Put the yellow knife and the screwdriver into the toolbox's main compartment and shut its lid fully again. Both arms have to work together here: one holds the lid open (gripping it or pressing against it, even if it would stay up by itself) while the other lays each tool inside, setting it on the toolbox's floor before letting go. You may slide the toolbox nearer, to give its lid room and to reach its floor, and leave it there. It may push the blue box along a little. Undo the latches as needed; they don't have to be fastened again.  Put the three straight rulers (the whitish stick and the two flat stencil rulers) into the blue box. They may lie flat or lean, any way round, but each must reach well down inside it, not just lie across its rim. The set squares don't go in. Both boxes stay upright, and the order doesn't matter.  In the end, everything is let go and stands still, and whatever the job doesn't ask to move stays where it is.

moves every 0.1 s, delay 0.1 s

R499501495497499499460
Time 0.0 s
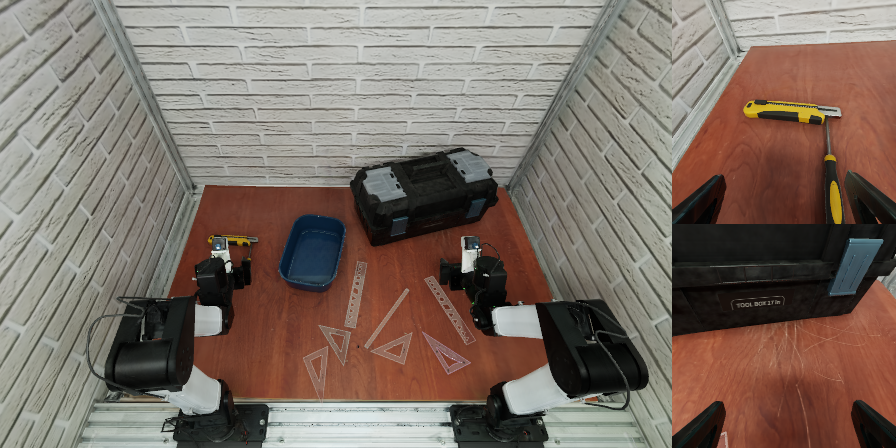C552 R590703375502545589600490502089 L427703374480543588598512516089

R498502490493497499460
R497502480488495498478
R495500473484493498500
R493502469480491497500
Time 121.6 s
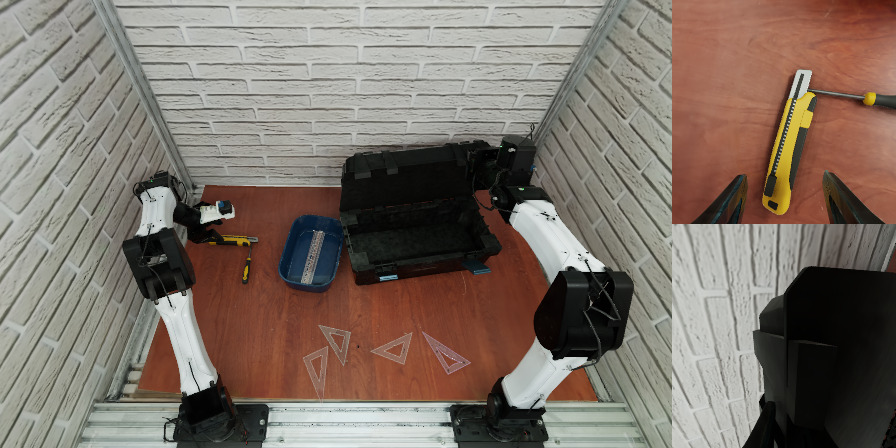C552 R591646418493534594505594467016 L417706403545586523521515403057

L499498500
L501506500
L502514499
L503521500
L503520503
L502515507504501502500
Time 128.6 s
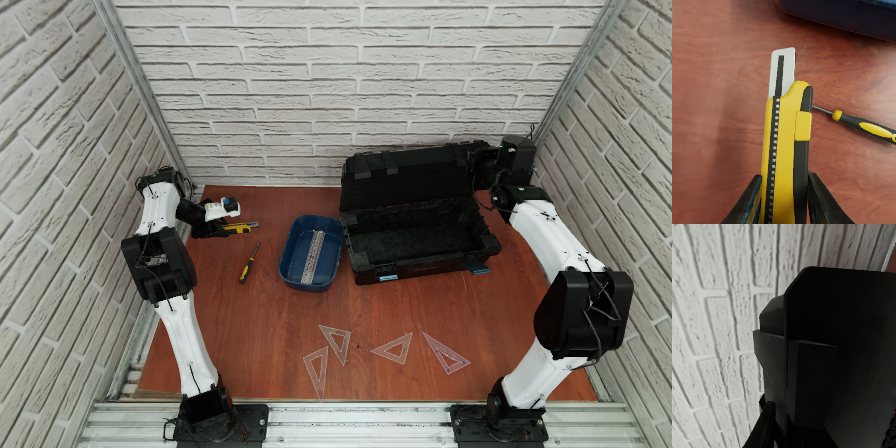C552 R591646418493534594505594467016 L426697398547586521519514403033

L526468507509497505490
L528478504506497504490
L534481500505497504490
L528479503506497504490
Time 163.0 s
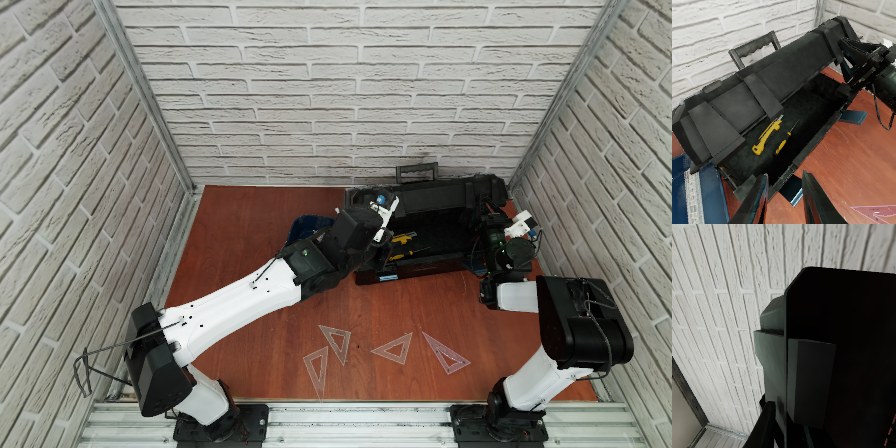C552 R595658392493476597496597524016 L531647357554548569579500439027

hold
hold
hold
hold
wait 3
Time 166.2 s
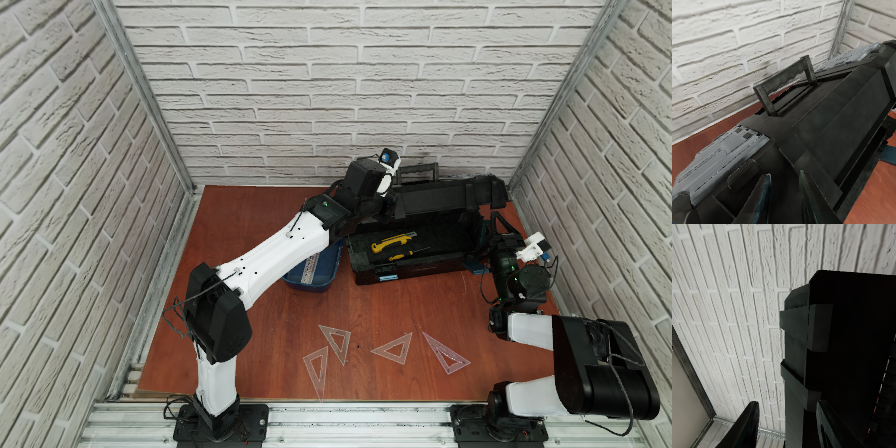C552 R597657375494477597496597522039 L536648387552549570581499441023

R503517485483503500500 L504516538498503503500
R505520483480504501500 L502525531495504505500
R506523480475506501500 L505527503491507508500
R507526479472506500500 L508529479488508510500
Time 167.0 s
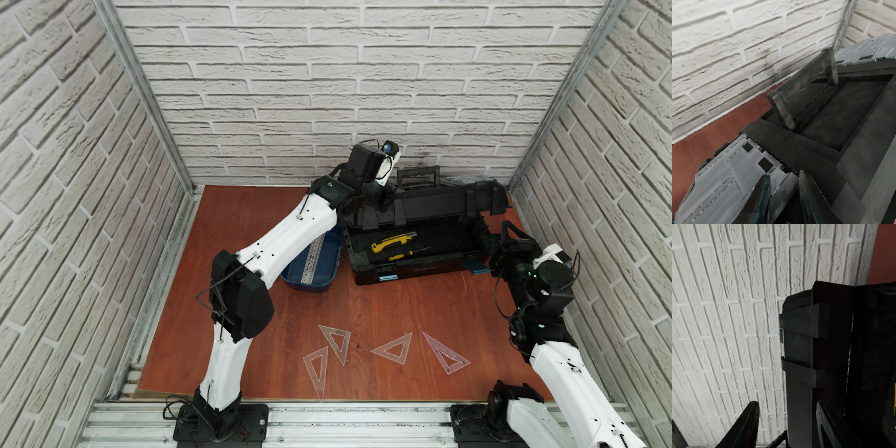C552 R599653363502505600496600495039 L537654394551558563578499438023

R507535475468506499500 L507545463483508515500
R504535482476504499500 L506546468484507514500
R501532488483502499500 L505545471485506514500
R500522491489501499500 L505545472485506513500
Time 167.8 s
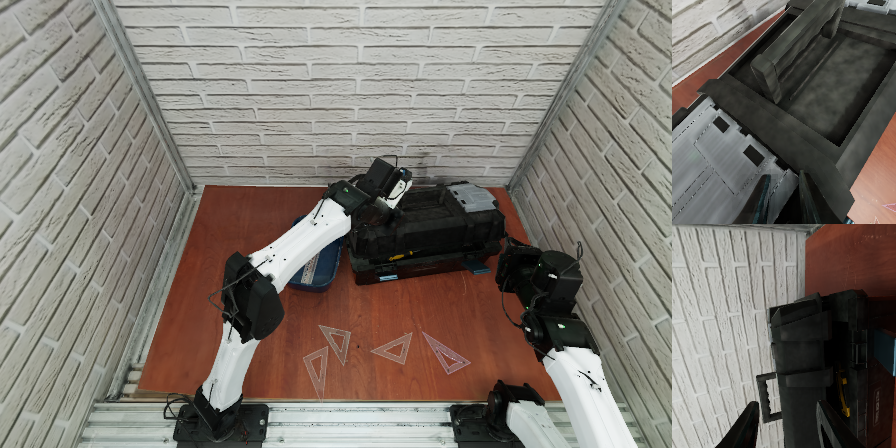C552 R602662356509535593495594465039 L539667382543577547574500432023

R499498499 L502530484491504508500
R500497499 L502528486492504508500
R500497500 L502526487492503507500
R500498500 L503525488493503507500
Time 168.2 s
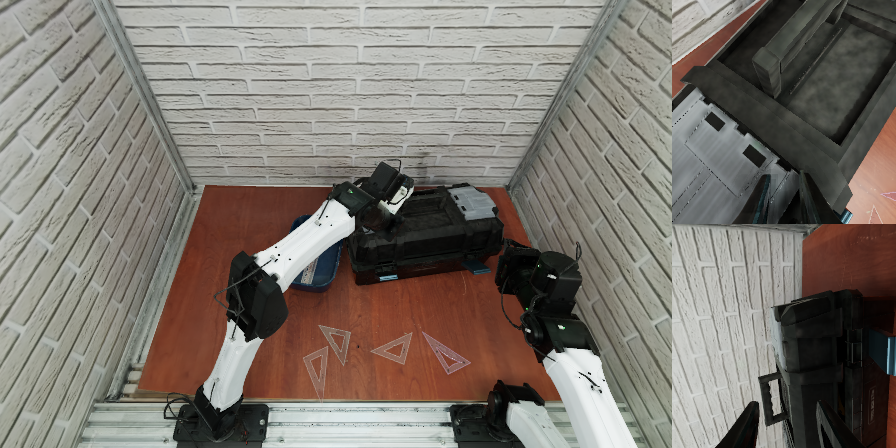C552 R601662356509536593496593464039 L539671380541581542573500431023

L502523489493503507500
L502520490495503506500
L502517491496502505500
L502515492496502504500
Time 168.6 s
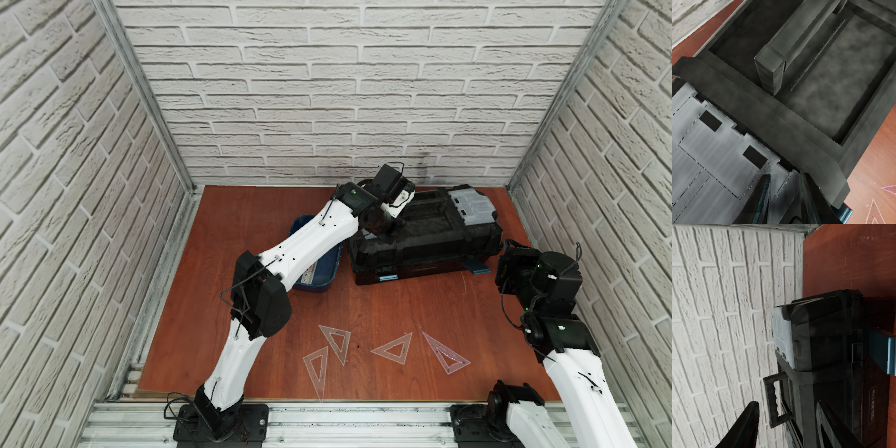C552 R601662356509536593496593464039 L539673379539583539572499431023

L502515492496502504500
L502515492496502504500
L502514492497502504500
L502513493497502503500
L502509495498502502500
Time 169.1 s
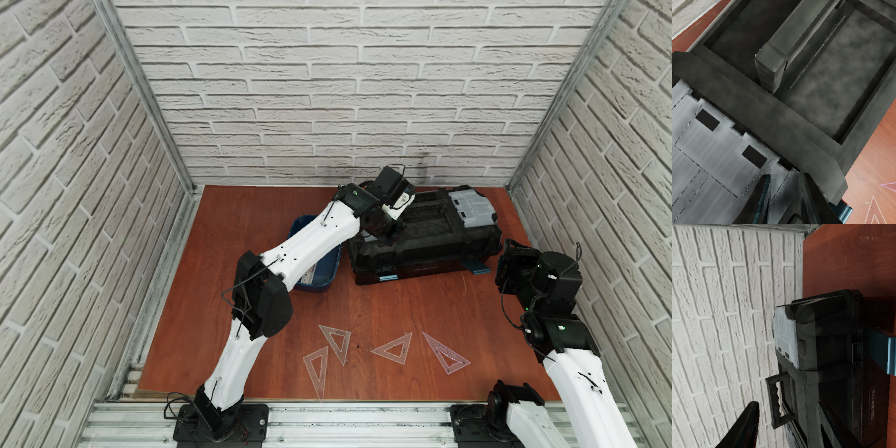C552 R601662356509536593496593465039 L539675378537585538572500430023

L501507497
L501507497
L501506497
L501506497
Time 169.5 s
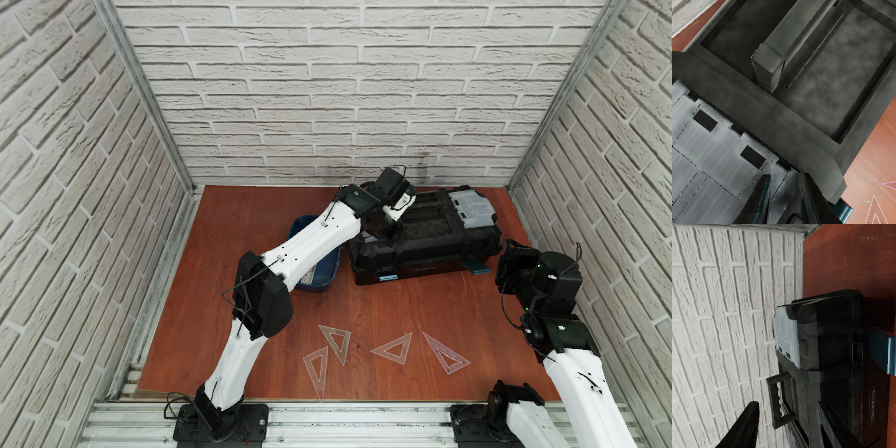C552 R601662356509536593496593465039 L539675377537585538571500430023

L501506497
L501506497
L501506498
L500506498
L500506498
L500506498
L500505498
L500505498
L500505498
L500505498
L500505498
L500501498
L500496498
L499483495
L496469492500500499500
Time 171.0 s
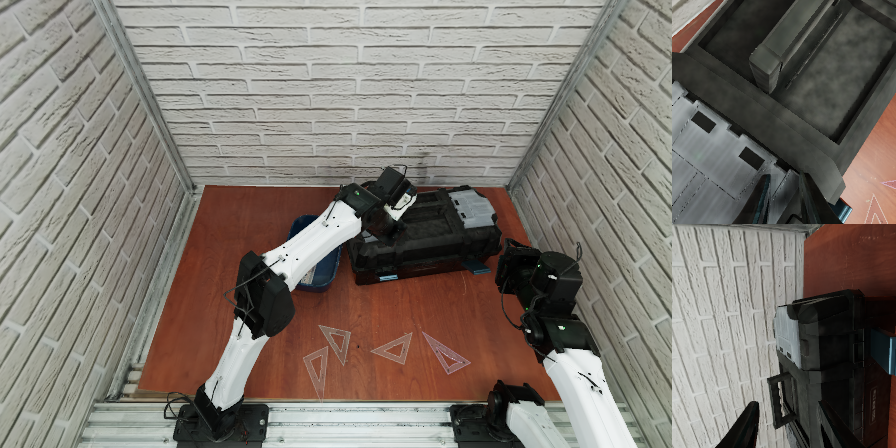C552 R601662356509535593496594465039 L540675377537585537571500429023

L484452485502498498500
L472435481504496497500
L474436488506495496500
L464436494508493495500
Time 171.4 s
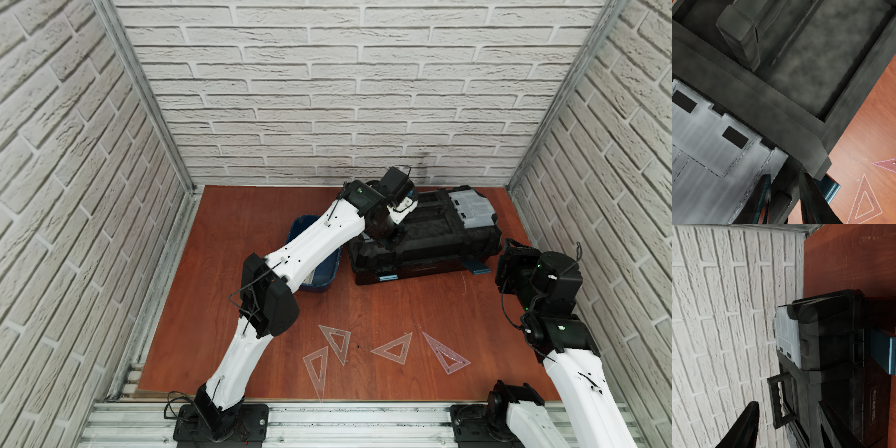C552 R601662356509535593496594465039 L538675372532590529569499428023

L457437500510490494500
L450443502510489495500
L446447507512487494500
L444452510513486494500
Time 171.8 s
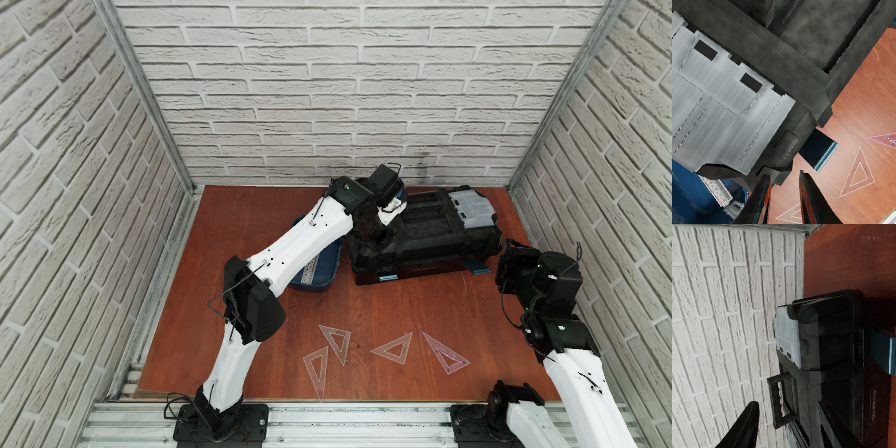C552 R601662356509535593496594465039 L528670366529592527571498430023

L444456510513486494500
L461453514515488493500
L462453515517488493500
L459455514517488493500
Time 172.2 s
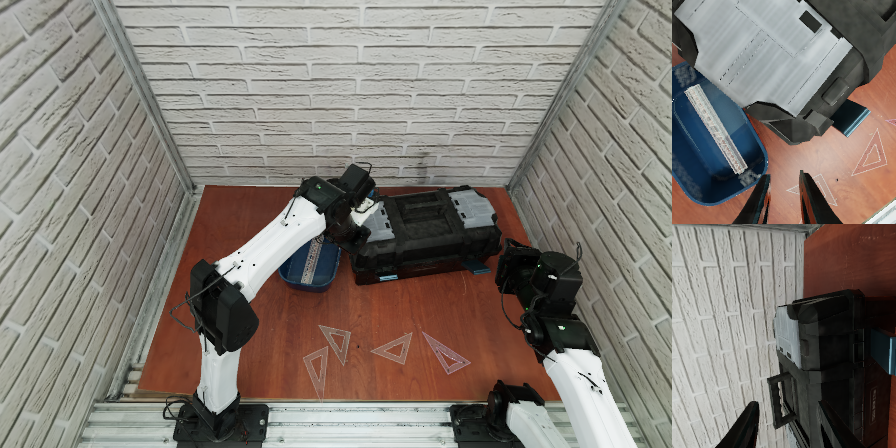C552 R601662356509535593496594465039 L514670365524593527577499436023

L449458511516486494500
L457455514516487493500
L458454514517487493500
L457457512517487494500
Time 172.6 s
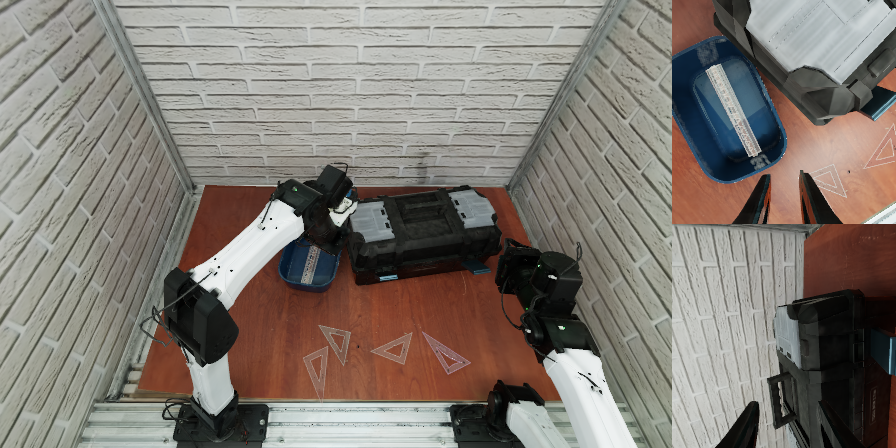C552 R601662356509535593496594465039 L502669364521593530582500443023

L450462509516485495500
L458461511516487495500
L457459511517486495500
L456461511517485495500
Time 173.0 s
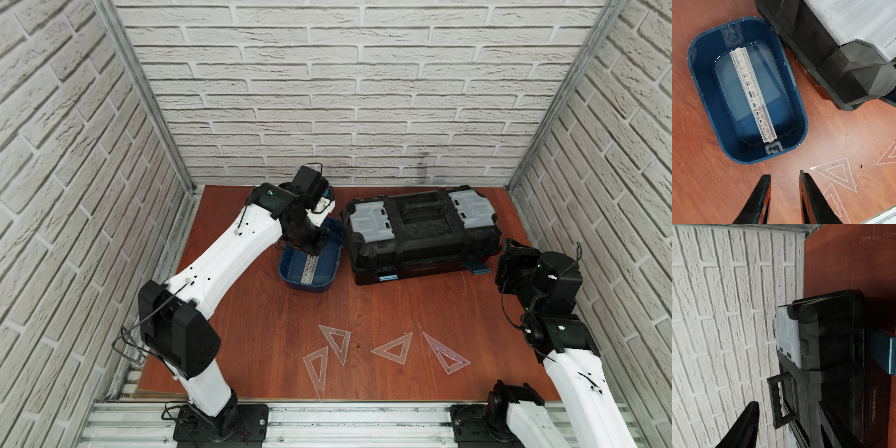C552 R601662356509535593496594465039 L490668363518593532587500451023

L448464508516484495500
L456463510516485495500
L458462509517486495500
L457463508517485496500
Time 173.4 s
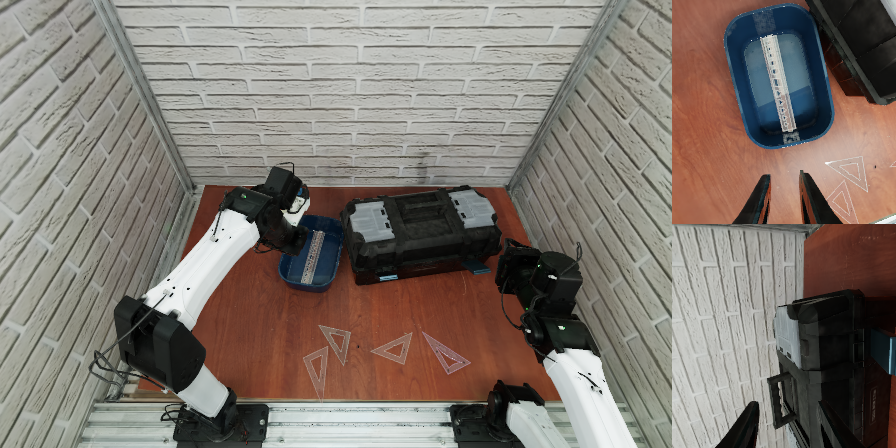C552 R601662356509535593496594465039 L478668363515593535592500461023

L452466506516484496500
L458465507516486496500
L463465507516488497500
L469466506516490497500
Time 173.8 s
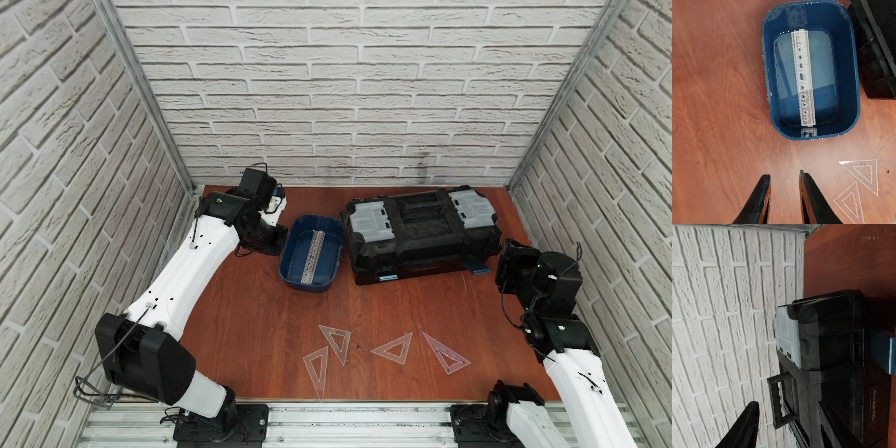C552 R601662356509535593496594465039 L466667363511592537596500472023

L471467506515490497500
L472467506516491498500
L476467506516492499500
L479467505516493499500
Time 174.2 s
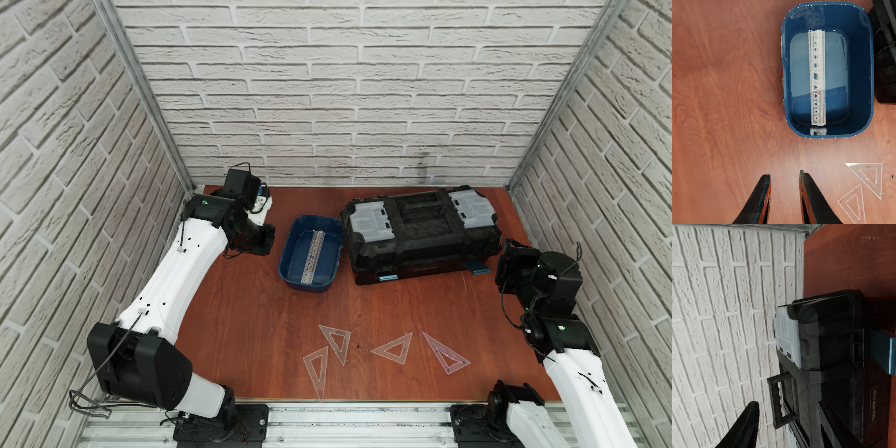C552 R601662356509535593496594465039 L460667362510592538598498479023

L480466506516494499500
L480467507516494499500
L480467507515494500500
L481468506515494500500
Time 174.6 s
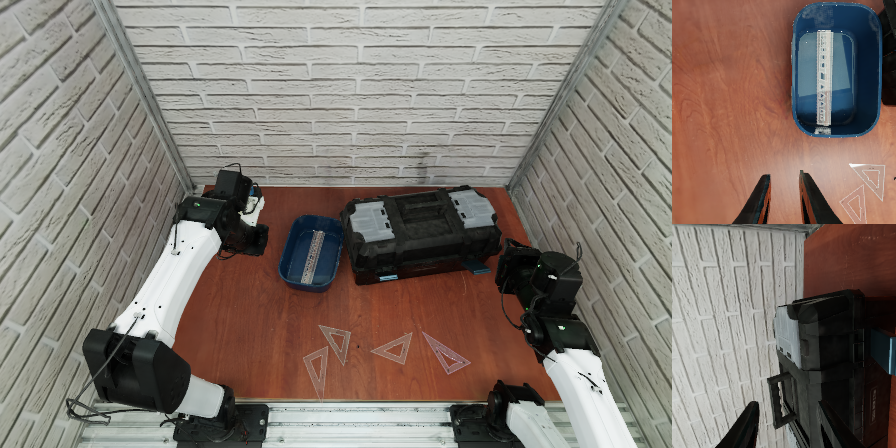C552 R601662356509535593496594465039 L456667362509592539598497483023

L484468506515495500500
L486468506515496501500
L488468505515497501500
L489468505515497501500
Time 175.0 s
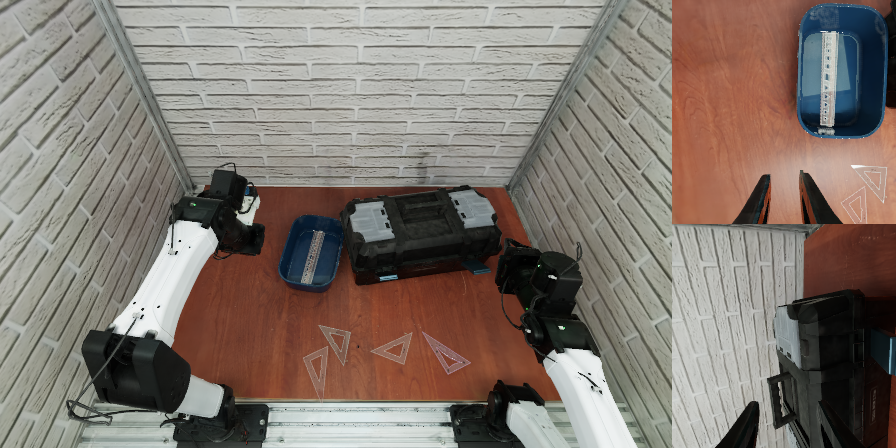C552 R601662356509535593496594465039 L455667362509592539599497484023

L489468505515496501500
L489468505515496501500
L490470505514497501500
L492478504511497501500
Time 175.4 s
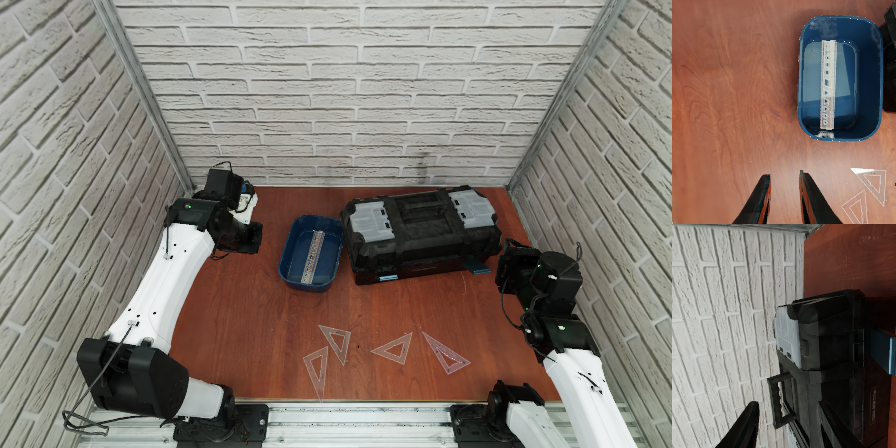C552 R601662356509535593496594465039 L454663362509589544599498485023

L495487504506498501500
L498495503
L499499502
hold
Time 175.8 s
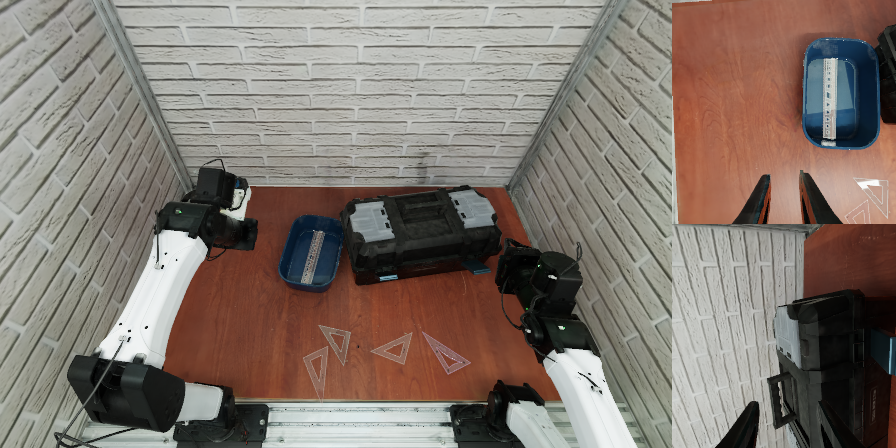C552 R601662356509535593496594465039 L452659363507586551599499487023

hold
hold
hold
hold
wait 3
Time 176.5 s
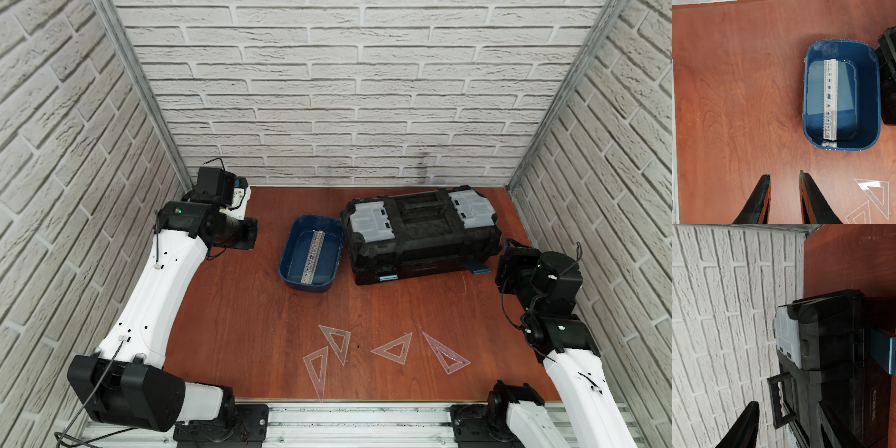C552 R601662356509535593496594465039 L452659363507585551599500487023

hold
hold
hold
hold
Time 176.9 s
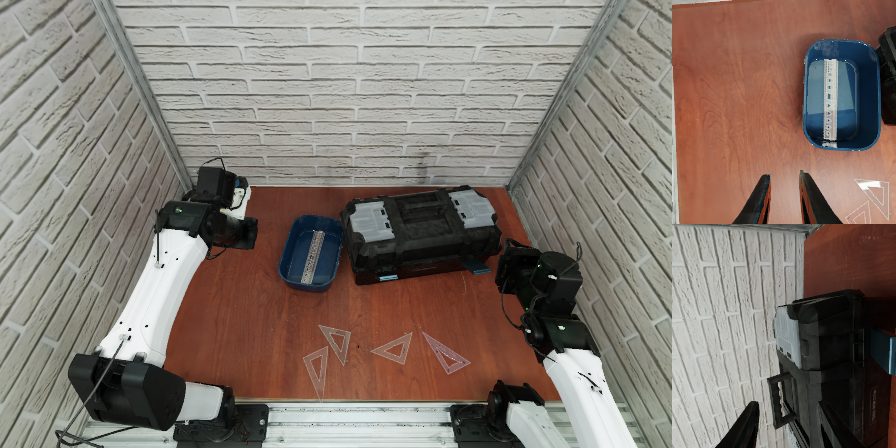C552 R601662356509535593496594465039 L452659364507586551599500487023

hold
hold
hold
hold
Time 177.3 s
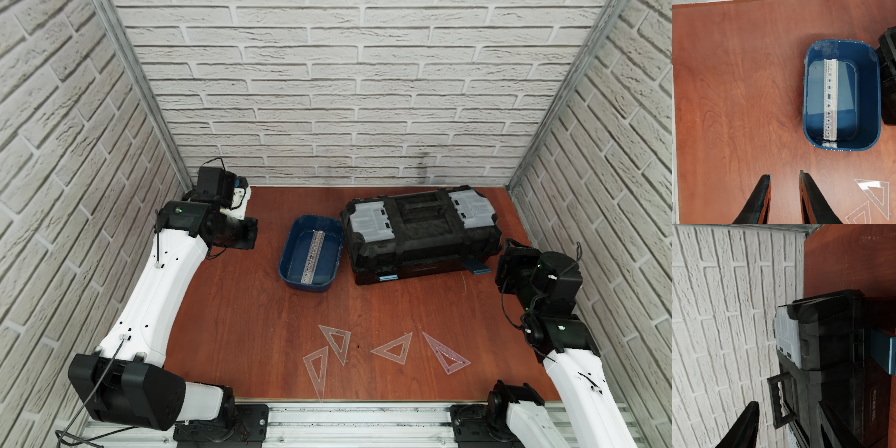C552 R601662356509535593496594465039 L452659364507586551599500487023

done
